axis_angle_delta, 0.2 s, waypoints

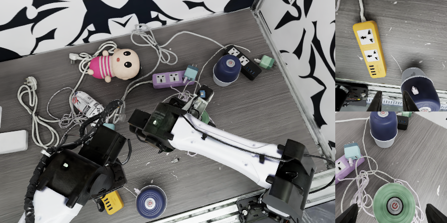R 311 -141 156, 39 -59 -70, -81 -59 4, 88. L 190 137 154, -5 1 -100, 15 -99 -2, 28. Camera 147 -4 772, 30 -9 -95, -26 -96 1

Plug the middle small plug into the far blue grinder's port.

right position: 3.1 -3.0 0.4; rotation: -0.32 -0.51 -0.80 5.3; gripper: 9.0
left position: 0.5 -2.3 -0.5; rotation: -0.04 -0.08 -1.00 11.0; gripper: 2.8
